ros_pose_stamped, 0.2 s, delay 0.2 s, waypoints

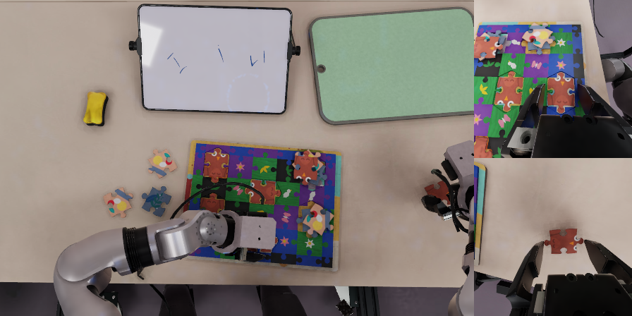R 279 -372 46, 27 9 -96, 29 -96 -1, 67. L 206 -43 18, -6 -64 -77, -100 10 0, 54. Camera 151 -1 859, 24 0 -97, -2 -100 -1
right_pose: {position: {x: 0.2788, y: -0.3725, z: 0.0460}, orientation: {x: -0.979, y: -0.145, z: -0.141, w: 0.026}}
right_gripper: {position: 0.0674}
left_pose: {position: {x: 0.2059, y: -0.0426, z: 0.0183}, orientation: {x: 0.631, y: -0.697, z: 0.229, w: 0.251}}
left_gripper: {position: 0.0537}

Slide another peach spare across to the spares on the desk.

right_pose: {position: {x: 0.2790, y: -0.3723, z: 0.0460}, orientation: {x: -0.979, y: -0.150, z: -0.137, w: 0.028}}
right_gripper: {position: 0.0611}
left_pose: {position: {x: 0.2098, y: -0.0560, z: 0.0411}, orientation: {x: 0.678, y: -0.663, z: 0.226, w: 0.224}}
left_gripper: {position: 0.0649}
